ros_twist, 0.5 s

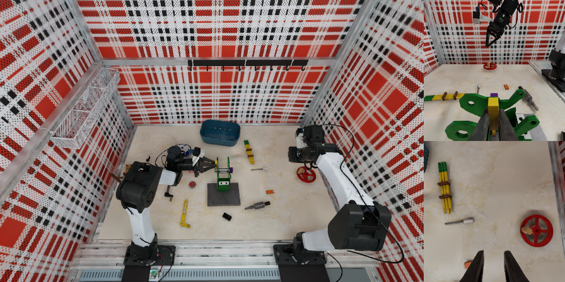R 363 -327 196, 53 -1 -85, -6 -100 -2, 22. L 334 40 177, 2 -100 0, -100 -2 1, 9. Camera -125 52 895, 64 0 -77, -1 -100 0

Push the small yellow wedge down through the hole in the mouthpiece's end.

right_twist: {linear: {x: 0.000, y: 0.000, z: 0.000}, angular: {x: 0.00, y: 0.00, z: 0.00}}
right_gripper: {position: 0.021}
left_twist: {linear: {x: -0.002, y: 0.000, z: -0.019}, angular: {x: -0.01, y: 0.01, z: -0.01}}
left_gripper: {position: 0.000}
